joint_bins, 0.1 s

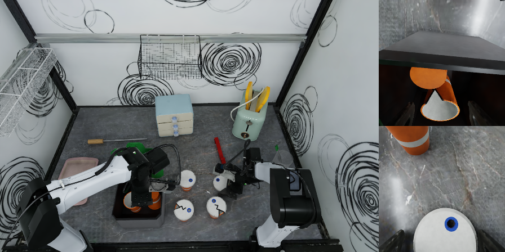R joints -2 93 39 -25 -39 -73, 268 -208 14, 17 62 -76, 96 -26 0, 89. L joints -49 93 73 -74 -3 34, 182 104 115, 0 6 -100, -100 -10 -1, 67. Camera -132 -48 895, 63 -2 -77, -2 -100 1

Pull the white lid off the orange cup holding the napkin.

128 124 132 120 128 127 255 127 126 138 117 128 127 193
